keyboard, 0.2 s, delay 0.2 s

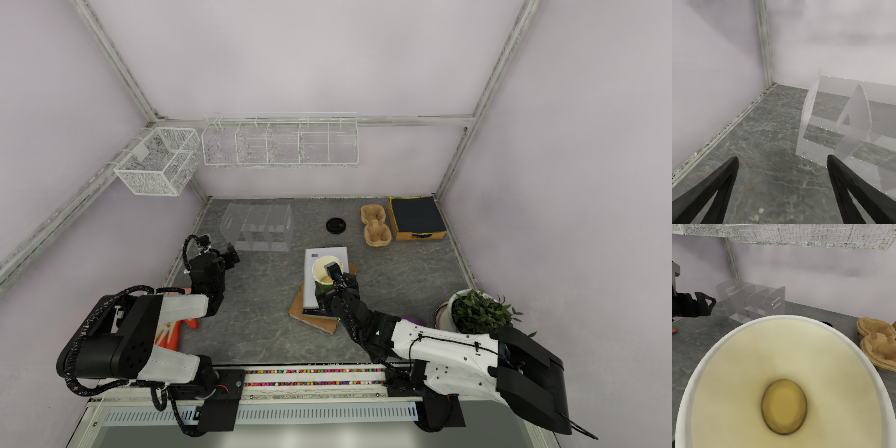R -24 626 293, -42 33 85, 89 -1 45, 76. L -432 677 430, -38 27 88, 92 1 39, 92. Camera 793, 0 78 63, 100 1 0

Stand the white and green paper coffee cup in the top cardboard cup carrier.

R> d4 r13 w4 x1
